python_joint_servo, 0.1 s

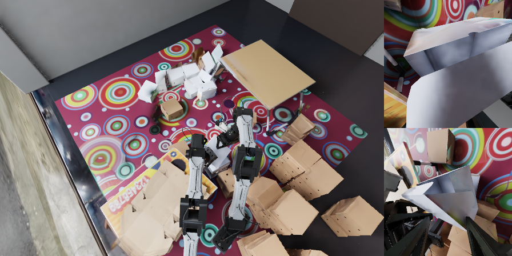R joints -52 131 118 -91 -22 -39, 288 -414 292, 16 41 -90, -23 -87 -44, 66. L joints -51 140 125 -58 30 -42, 280 -324 263, -22 -51 -83, -15 -82 54, 49. Camera 85 36 1260, 35 -37 -86, -72 -69 0
right.servo_j([-0.916, 2.284, 2.055, -1.585, -0.381, -0.684])
right.gripper.move(0.066)
left.servo_j([-0.886, 2.449, 2.180, -1.006, 0.516, -0.738])
left.gripper.move(0.049)

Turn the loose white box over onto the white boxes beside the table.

right.servo_j([-0.937, 2.307, 2.052, -1.601, -0.350, -0.719])
right.gripper.move(0.065)
left.servo_j([-0.888, 2.466, 2.246, -0.933, 0.507, -0.739])
left.gripper.move(0.048)
